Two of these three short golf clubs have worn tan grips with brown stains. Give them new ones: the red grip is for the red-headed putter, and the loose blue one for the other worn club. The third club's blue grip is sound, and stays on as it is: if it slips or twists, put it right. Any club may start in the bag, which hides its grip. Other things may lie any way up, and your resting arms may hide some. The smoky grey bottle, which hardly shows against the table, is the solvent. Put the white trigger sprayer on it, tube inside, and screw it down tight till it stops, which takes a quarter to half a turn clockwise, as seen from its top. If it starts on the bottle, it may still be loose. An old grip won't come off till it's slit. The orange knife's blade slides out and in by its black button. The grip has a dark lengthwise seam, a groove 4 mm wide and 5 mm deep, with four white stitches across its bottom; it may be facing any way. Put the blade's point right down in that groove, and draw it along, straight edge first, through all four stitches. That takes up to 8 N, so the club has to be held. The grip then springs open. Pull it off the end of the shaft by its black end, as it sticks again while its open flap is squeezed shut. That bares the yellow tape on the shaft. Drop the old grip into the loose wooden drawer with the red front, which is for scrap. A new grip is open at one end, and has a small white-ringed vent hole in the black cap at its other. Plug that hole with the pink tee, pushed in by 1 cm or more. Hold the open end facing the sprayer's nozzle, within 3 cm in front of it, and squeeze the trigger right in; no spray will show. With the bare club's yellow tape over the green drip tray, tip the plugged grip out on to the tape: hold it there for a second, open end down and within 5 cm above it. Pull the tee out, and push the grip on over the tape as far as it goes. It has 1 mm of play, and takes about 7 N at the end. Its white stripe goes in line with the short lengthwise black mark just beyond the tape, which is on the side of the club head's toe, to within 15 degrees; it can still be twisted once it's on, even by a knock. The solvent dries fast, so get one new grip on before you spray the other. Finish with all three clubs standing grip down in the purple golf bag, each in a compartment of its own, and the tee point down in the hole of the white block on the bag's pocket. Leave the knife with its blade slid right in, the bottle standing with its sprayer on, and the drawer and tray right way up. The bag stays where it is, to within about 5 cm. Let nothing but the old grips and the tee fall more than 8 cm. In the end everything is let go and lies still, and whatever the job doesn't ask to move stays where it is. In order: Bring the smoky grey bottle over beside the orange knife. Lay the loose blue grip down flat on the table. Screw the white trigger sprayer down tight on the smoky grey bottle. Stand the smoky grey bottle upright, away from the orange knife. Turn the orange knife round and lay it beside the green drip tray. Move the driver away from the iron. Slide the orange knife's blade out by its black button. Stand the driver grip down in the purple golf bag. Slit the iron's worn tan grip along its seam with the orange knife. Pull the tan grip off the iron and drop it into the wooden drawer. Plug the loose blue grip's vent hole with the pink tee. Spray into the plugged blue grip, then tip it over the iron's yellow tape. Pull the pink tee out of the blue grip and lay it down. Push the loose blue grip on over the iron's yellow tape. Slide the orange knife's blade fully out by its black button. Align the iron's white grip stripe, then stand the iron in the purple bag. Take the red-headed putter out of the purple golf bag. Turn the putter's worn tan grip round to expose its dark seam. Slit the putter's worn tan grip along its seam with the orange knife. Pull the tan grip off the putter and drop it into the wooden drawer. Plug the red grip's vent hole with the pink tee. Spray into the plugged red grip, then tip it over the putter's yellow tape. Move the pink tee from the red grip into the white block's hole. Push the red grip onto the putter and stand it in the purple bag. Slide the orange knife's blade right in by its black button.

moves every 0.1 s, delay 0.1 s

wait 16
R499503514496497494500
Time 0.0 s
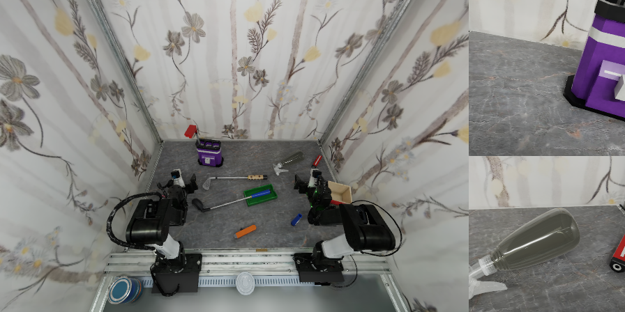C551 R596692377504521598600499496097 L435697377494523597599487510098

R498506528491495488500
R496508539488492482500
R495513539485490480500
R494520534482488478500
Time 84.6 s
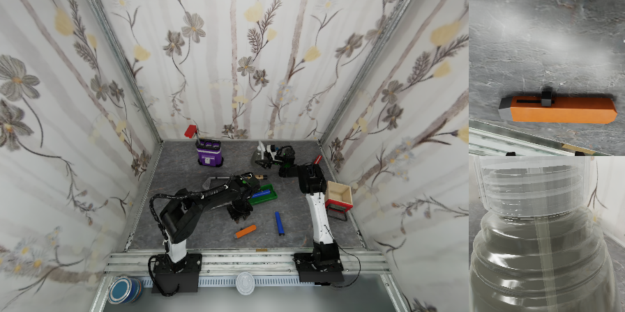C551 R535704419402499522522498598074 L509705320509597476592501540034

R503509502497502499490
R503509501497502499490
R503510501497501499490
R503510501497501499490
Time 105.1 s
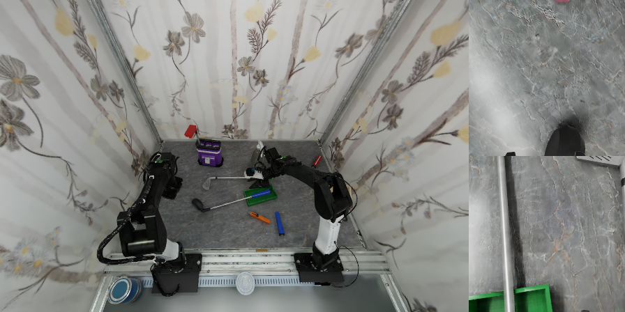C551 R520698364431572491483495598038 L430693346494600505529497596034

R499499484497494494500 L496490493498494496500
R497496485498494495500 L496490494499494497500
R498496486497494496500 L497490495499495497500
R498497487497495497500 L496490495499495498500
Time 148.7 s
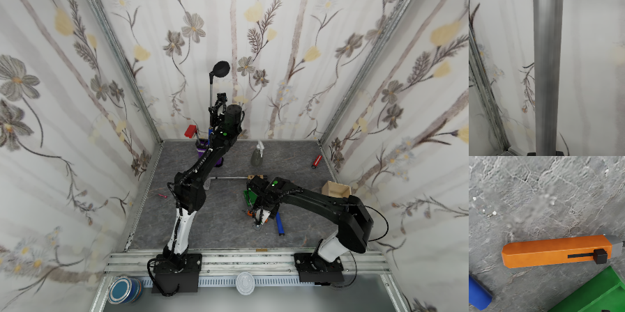C551 R535701329495600504411494546061 L471623425441502581580515558010

L501493500504501498490
L502493500504501498490
L502493500504501498490
L502493500504501498490
L502493500504501498490
L502493500504501498490
L502493500504501498490
L501494500504501498490
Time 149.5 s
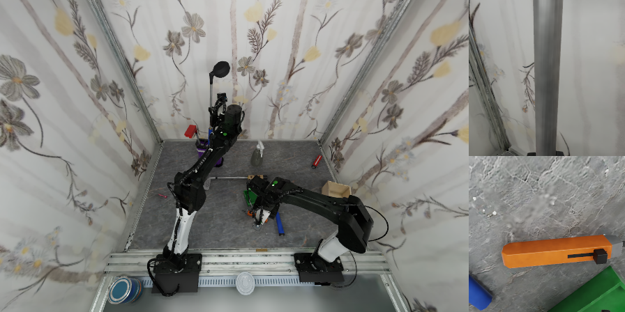C551 R535701329495600504411494546061 L471623425441501581580514558010

L501495500503501498490
L500497500
L500498500
hold
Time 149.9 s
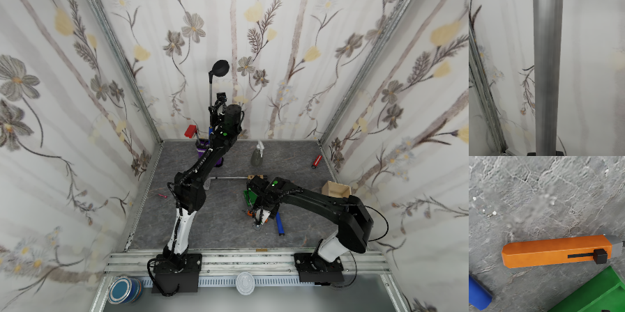C551 R535701329495600504411494546061 L471622425441500581580512558010

hold
L501498500
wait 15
L501493498503500499490
L502489497505501498490
L502486496506501497490
L500488497505501498490
L500491497503500499490
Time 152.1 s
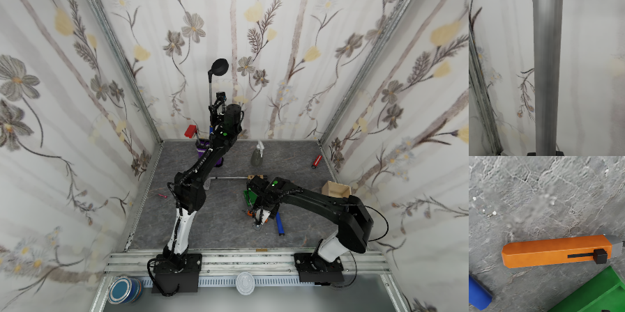C551 R535701329495600504411494546061 L472620425442499581581508558010

L500492497
L500493497
R500500501 L500491496502500499490
L501489496503501499490
L501487495504501498490
L501485495505501498490
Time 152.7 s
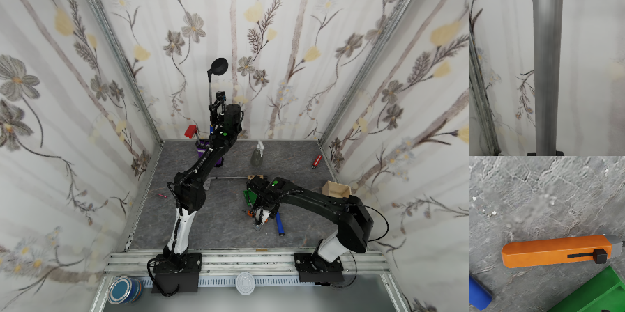C551 R535701329495600504411493546061 L472620425442498581581506558010

L502483494506501497490
L502482494506502497490
L502484494505502498490
L502485494504501498490
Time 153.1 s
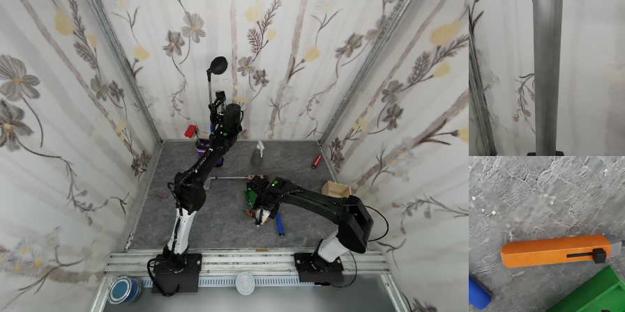C551 R535701329495600505411493546061 L472618425442496581581503558010

L501487494503501499490
L501489495
L501490495
L501490495
L501490495
L501490495
L501490495
L501490495
L501491496
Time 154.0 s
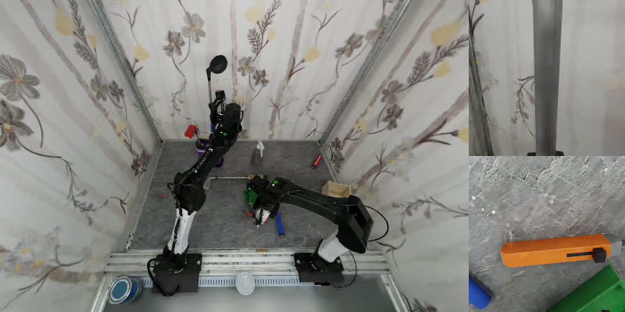C551 R535701329495600505411493546061 L472617425442496582582502558010

L500493497
L500496499
hold
hold
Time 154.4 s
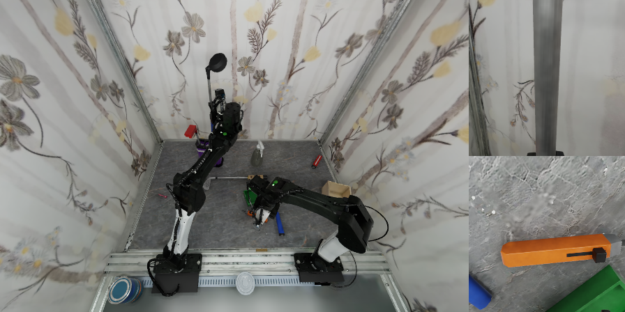C551 R535701329495600505411493546061 L472615424443495582582500557010

hold
L500508500499497500490
L500516500499494499490
L500524501499492498490
L500532502498490498490
L500542505497492499490
L501552508496494500490
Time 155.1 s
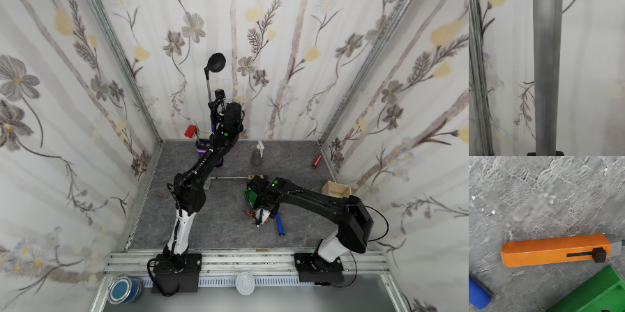C551 R535701329495600505411493546061 L472614421438494578578495562010

L503563510495496501490
L502561508496497501490
L501556505498497500490
L500553503
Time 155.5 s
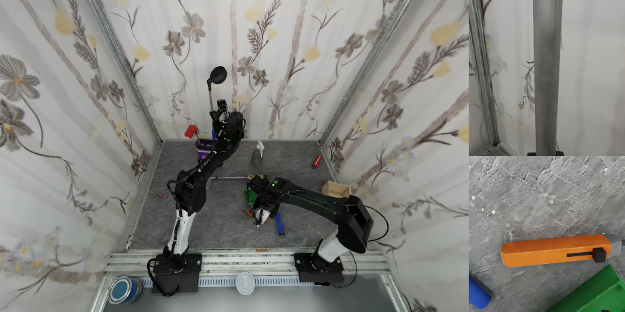C551 R535701329495600505411493546061 L473631423437497577577501563010

L499539501
L499541501
L499545501
L500542501
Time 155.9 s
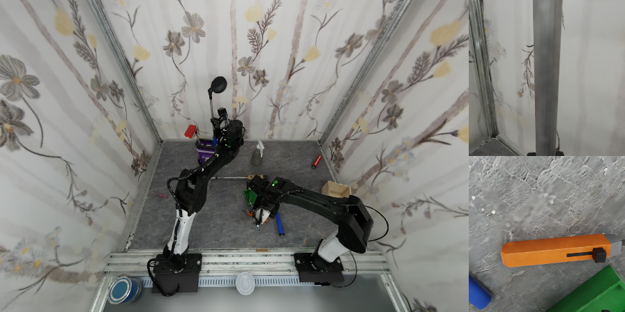C551 R535701329495600505411493546061 L472640423436496577577499564010

L500546502
L501547503
L501550503498498501490
L501553504496498502490
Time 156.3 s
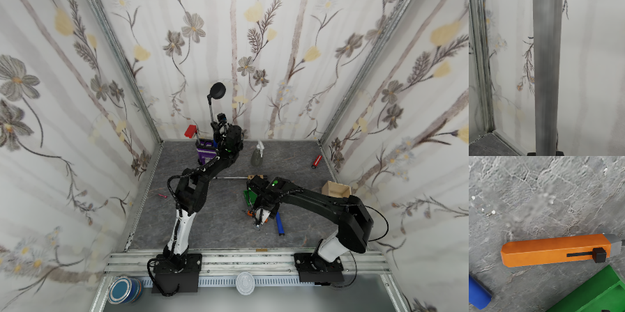C551 R535701329495600505411493546061 L472645422436495576577495564010

L502552505495499502490
L502545505495499502490
L501543504495499502490
L501543504495499502490
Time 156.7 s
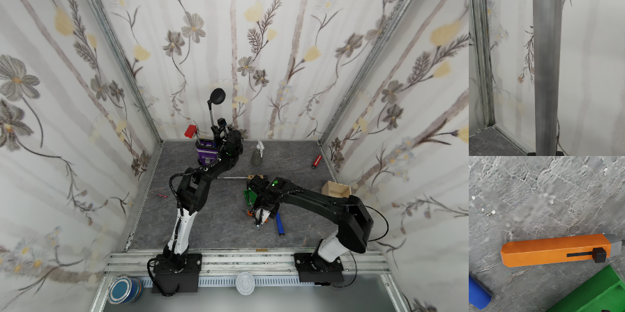C551 R535701329495600505411493546061 L472650422435495576576495564010

L501544504495499503490
L502542505495499503490
L502542505495499503490
L502541505495499502490
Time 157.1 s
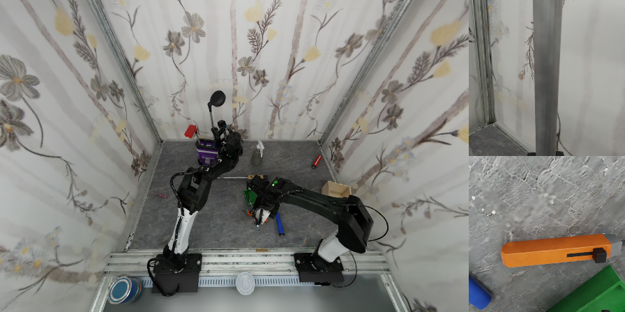C551 R535701329495600505411493546061 L472653423435494576576495565010

L501542504495499502490
L501542504495500502490
L501541504495500502490
L501538504495500502490
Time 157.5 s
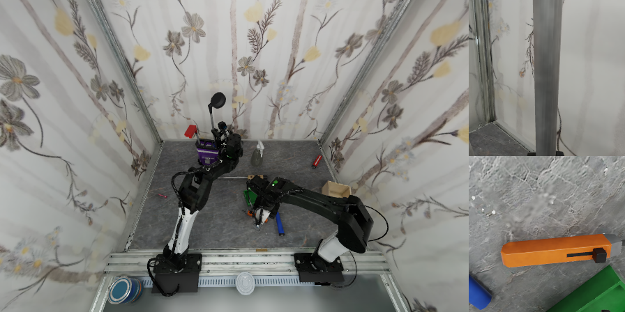C551 R535701329495600505411493546061 L472656422435494576576495565010

L501536504494500502490
L501535504494500502490
L501535504494500502490
L501534504494500502490
L501534504494500502490
